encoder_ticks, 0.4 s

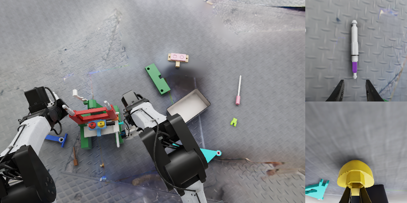R joints 12 128 75 -43 15 -76, 353 -129 42, -5 -27 -96, 100 -3 -4, 14. L joints 6 137 91 -16 1 -18, 538 220 60, 47 3 -88, 36 -92 16, 36. Camera 165 -64 875, 34 -10 -93, -29 -96 0
2190,3502,2896,1560,2216,1189,14,2114,3604,3079,1870,2062,1839,36

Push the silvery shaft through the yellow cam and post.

2211,3332,2780,1670,2136,1339,0,2114,3604,3079,1870,2062,1839,37
